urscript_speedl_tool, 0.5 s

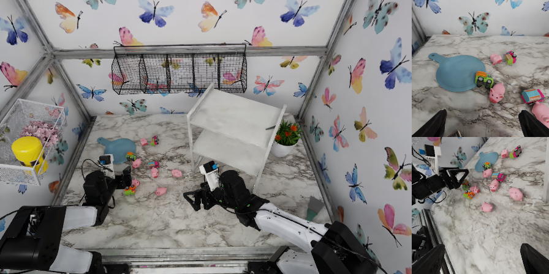R -39 739 360, -79 45 41, 60 49 63, 88. L -361 794 484, 1 36 93, 100 -3 0, 83. Camera 893, 0 77 63, 100 0 0

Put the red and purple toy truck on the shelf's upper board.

speedl(in_tool([0.000, 0.000, 0.000, 0.00, 0.00, 0.00]), a=5) # right
rq_move(0) # right
speedl(in_tool([0.024, 0.075, 0.111, -0.02, -0.37, -0.08]), a=5) # left
rq_move(53) # left
